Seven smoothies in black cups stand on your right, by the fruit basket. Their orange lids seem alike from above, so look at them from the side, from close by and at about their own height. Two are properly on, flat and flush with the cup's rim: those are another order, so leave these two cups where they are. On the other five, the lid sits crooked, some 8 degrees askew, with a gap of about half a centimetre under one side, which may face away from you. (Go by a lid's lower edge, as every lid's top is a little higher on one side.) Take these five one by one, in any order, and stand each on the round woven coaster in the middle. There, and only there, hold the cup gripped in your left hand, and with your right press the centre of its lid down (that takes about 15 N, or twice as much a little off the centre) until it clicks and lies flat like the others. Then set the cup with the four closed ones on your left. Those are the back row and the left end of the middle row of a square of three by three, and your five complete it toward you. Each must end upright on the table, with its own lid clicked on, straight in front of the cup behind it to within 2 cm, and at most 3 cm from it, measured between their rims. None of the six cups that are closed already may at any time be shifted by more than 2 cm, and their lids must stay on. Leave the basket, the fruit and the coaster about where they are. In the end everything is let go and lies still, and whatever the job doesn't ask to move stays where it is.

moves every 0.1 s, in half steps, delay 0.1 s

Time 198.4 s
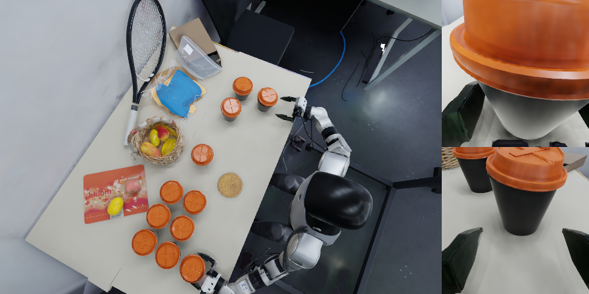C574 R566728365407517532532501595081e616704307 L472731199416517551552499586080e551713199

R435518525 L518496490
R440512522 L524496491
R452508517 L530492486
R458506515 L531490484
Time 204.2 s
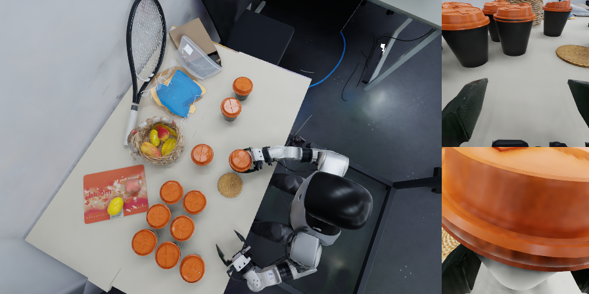C574 R516724294405518476476501597069e606713300 L505725225441515579580500560081e576715202

R470504402500480500490 L516506541499512498500
R477506423502484499490 L513506534497510497500
R481506427502486499490 L512504537499512498500
R481504427500486500490 L512504539499512498500
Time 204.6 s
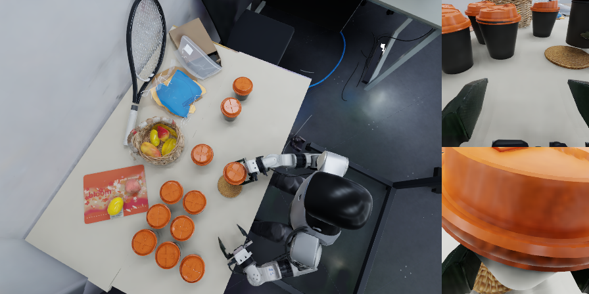C574 R511725282407518468467501595069e599716297 L507725231446515583584500555081e577715204

R482504434500488500490 L515504542499512498500
R488506445500490500490 L515504542499512498500
R496512464500492500490 L513504541499512498500
R501512476498494501490 L512504539500512497500
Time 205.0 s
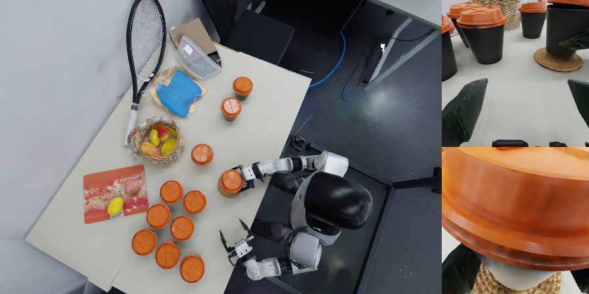C574 R508727275409519464463501593069e596717296 L509725237451515586587501549081e578715204

R502510483 L514504538500512497500
R501508486 L512504537499512498500
R503508485 L511502535499510498500
R503506485 L508502535499510498500
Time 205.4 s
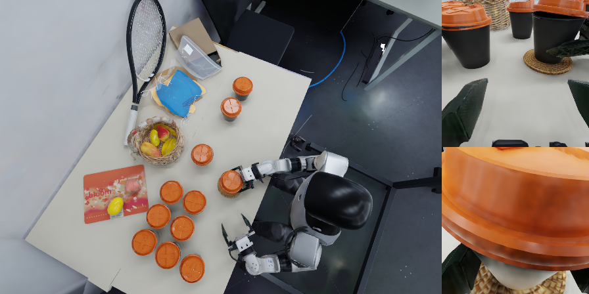C574 R508729275409519463463501593068e596717295 L511725242457516589590500544081e578716205

R502502483498496501514 L508502532499508498500
R502504483500496500514 L508502532500508500500
R513502487500496500510 L509502529500508500500
R521498491 L509502529500508500500
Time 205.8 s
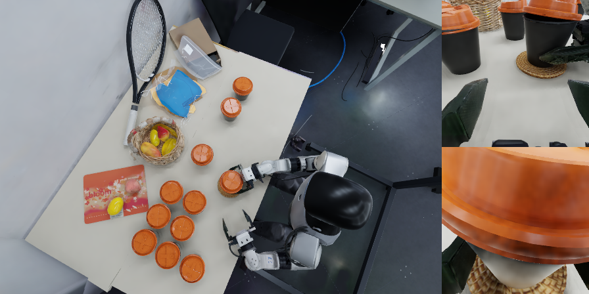C574 R509730275409519463463501593080e597717296 L512725246461516591592500540081e577716206

R540490498 L507500528500508500500
R551484505 L507502528499508498500
R557466512500490497500 L508502525499508498500
R557450515501484492500 L508502525500508500500
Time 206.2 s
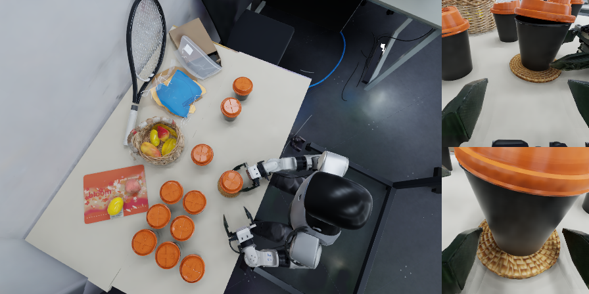C574 R516731278409521463462500593081e603715297 L513725249464516592593500536081e577716206

R538458508499486493500 L505500519
R521458500503482487500 L505500519
R508454501506476482500 L505502519500504500500
R504446502511472475500 L507502520500506500500
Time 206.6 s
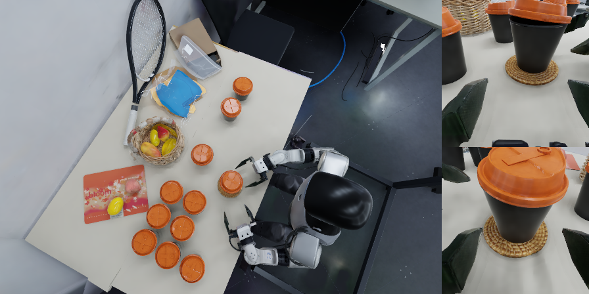C574 R522723281415527456454499589081e605711304 L514725252466516593594500534081e576717207

R502448499508472472500 L505500522500506500500
R498452494510472471500 L507500520500506500500
R498460491513472471500 L505500519
R501478492508482478500 L504500515
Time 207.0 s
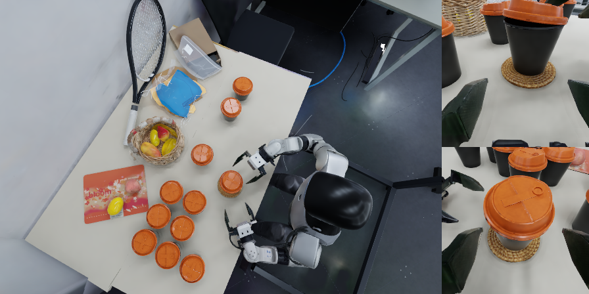C574 R520712282427541445439498579081e592707315 L515725254468516593595500532081e576717207

R502486493507486481500 L503500516499504498500
R495486494507488484500 L504500515
R491480495507488486500 L504502515
R493488495504490486500 L503502513
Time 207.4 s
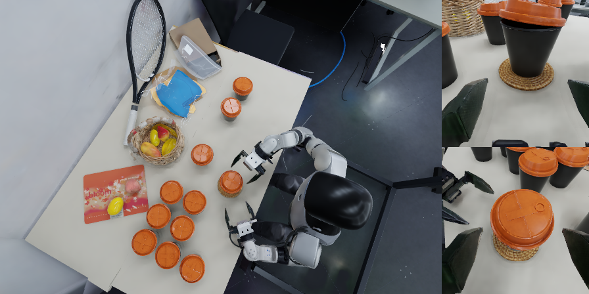C574 R518707281437550441431499573081e581702320 L515724255469516594595500531081e576717208

R499500496502494490500 L503502510
R498498494504496492500e485476513 L503500510500504500500
R495494494504496492500e483472514 L502500512
R494490492504492492500 L503500513
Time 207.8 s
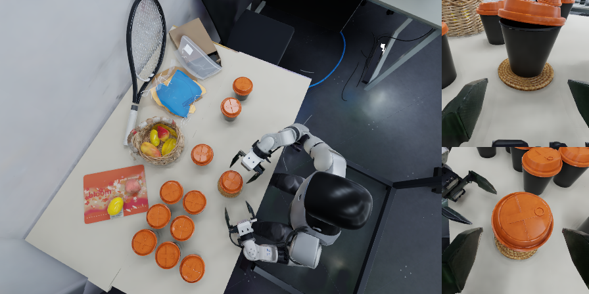C574 R518705281442555440428500570081e576698321 L515724255470517594595500531081e576717208

R494490490502492493500 L503502510
R494492492503494495500 L504502507
R495496494 L504502507
R497502497 L502500506
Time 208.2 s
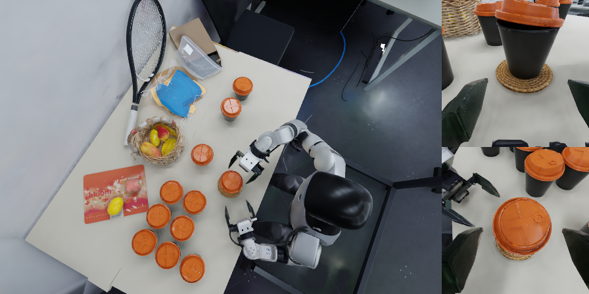C574 R517703280446558439426501567081e573693323 L515725256471517594596500530081e576717208

L502500506
L501500504
R496500498 L501502504
R496500498
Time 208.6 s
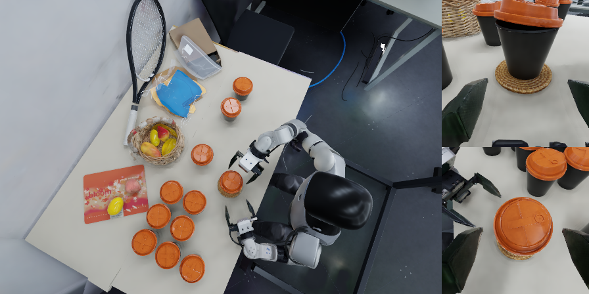C574 R517703280447558439425501567081e572693323 L516725257471517594596500529081e576717208

hold
hold
hold
hold
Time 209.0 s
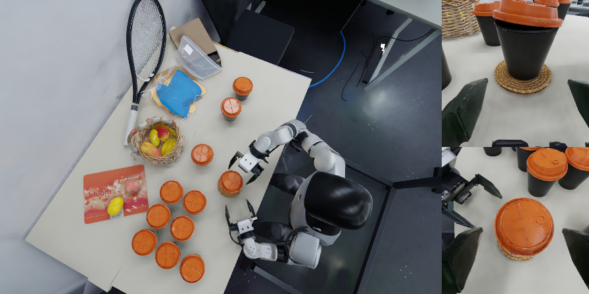C574 R517703279447558439425502566081e572693323 L516725257471517594596500529081e576717208

hold
hold
hold
R497500500500500500460 L497508518
R496502498500500500460 L493514535
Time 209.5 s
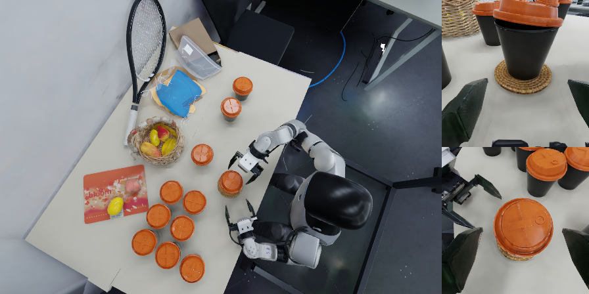C574 R517703280447558439425502567074e571693323 L515725257471517594596500530081e575717209

R493502495500500500460 L488518554
R492500494500500500460 L486518561
R491500492500500500464 L484512565
R491504495500500500481e498488507 L486510564
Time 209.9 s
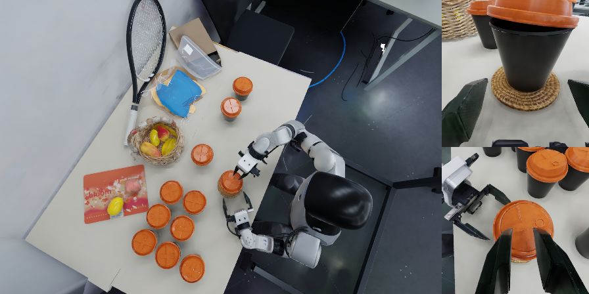C574 R516703279447558438425502566010e570693322 L513727266470516594595501530081e572719213

R491506495e501486507 L488508557
R494504490 L491506552
R494504484 L493504542
R493506488 L494502536
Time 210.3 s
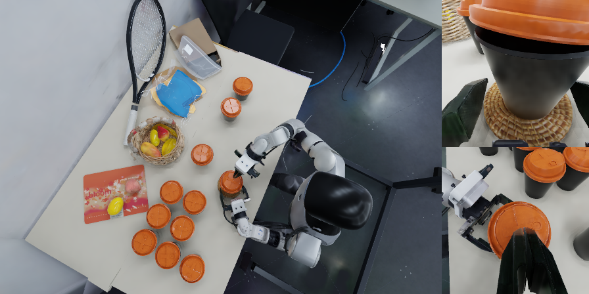C574 R514704278446559440426501567000e570692323 L510728275470517594595501530081e568720218

R492508491 L496500527
R491508492 L497500521
R493508495 L500500513
R495508497e503496503 L501498510
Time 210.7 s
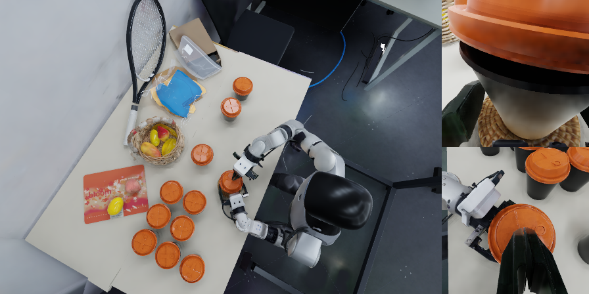C574 R513706276447559439425502566000e569692322 L509728279470518594595500530081e567721220

R496506498e504494505 L502496506503502500478
R499508496 L503496503503502500478
R501504492 L503496500503502500487
R502506496 L503498497502502499491
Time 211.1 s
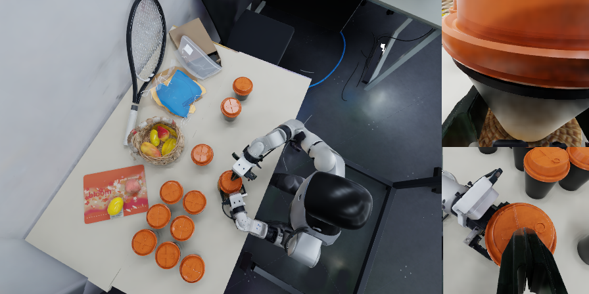C574 R512707276447559440426501567000e569692322 L509728280470517594595501530069e566721220

R500514497 L504498499500502500491
R502522499 L503500500502502499491
R503528503
R505530506
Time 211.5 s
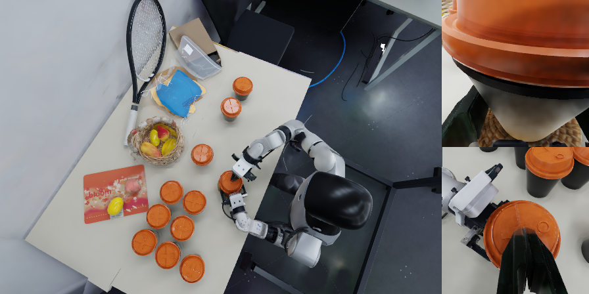C574 R512710276447558439425502566000e571693322 L509728279471517594596501530069e567721220

R509534511
R514542514503502495500
R517544517504502492500
R517548520504504489500
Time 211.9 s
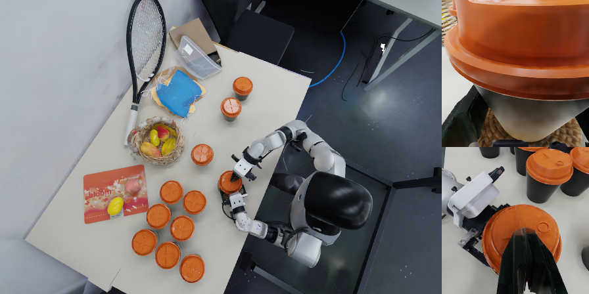C574 R511710275444553436424499565000e573694323 L509728279471517594596500530069e567721220

R515548521507506486500
R517546520506506485500
R512528514506506485500
R506510508506506485500
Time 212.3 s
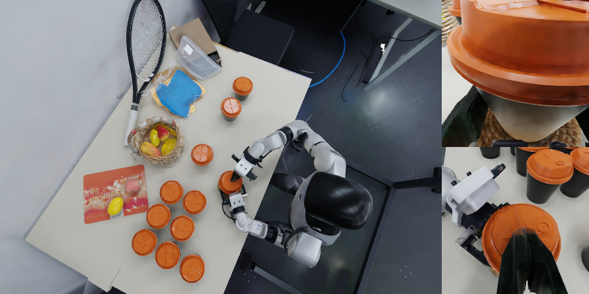C574 R512711276444551435423497564000e575695323 L509728279471517594596500529069e567721220

R504492502507506484500
R503480497503504485500
R503482500501504492500
R511478507
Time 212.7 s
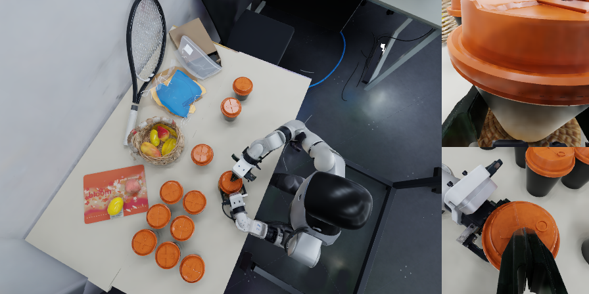C574 R512711276447559439425500566000e571693323 L509728280472517595596499529069e566721220

R517476512
R520474512
R519478510
R516482507
